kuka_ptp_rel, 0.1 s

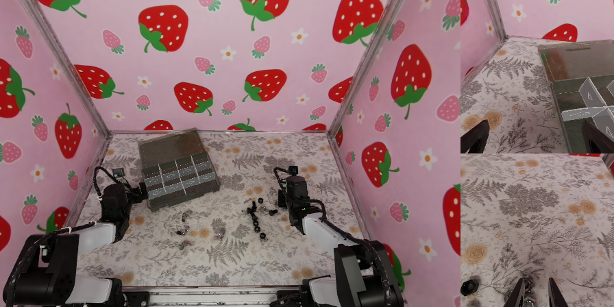R joints 10 78 33 3 13 5, 358 -284 90, 75 -10 -65, -6 -99 8, 26. L joints -1 83 24 35 -13 -4, 383 332 106, 90 20 -39, 21 -98 -2, 95. Camera -106 -53 892, 63 -1 -78, -1 -100 0

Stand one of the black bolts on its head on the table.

R: PTP_REL {A1 1.76, A2 5.47, A3 9.04, A4 -11.91, A5 -1.95, A6 2.65}
R: GRIP(26.4)
